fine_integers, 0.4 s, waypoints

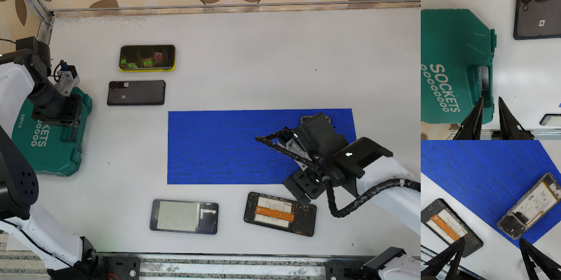R 219 -173 73, 20 8 -98, 68 -73 8, 92. L 346 393 83, 0 0 -100, -4 -100 0, 27. Camera -1 -5 847, 36 7 -93, 2 -100 -6
21851,-17334,7329,-28988,-11487,-3457,9206,34562,39342,8283,-31374,676,35,2704

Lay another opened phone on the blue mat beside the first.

15487,-12275,6201,-23937,-19424,-1303,9338,34542,39336,8270,-31365,658,32,2563
